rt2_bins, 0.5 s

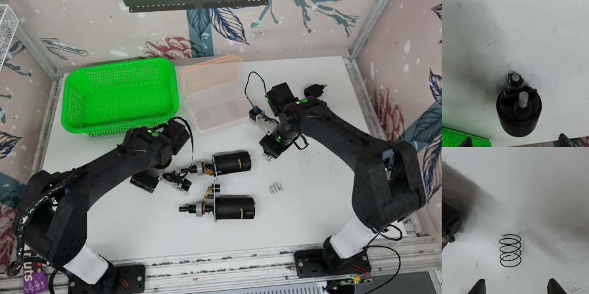R 332 -188 75, 14 11 -98, 63 -77 1, 51. L 276 193 74, 17 38 -91, -90 43 1, 70. Camera -43 -7 847, 45 -3 -89, -8 -100 -1

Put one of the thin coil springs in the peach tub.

0 129 129 109 128 128 128 119 130 135 111 128 128 128 65
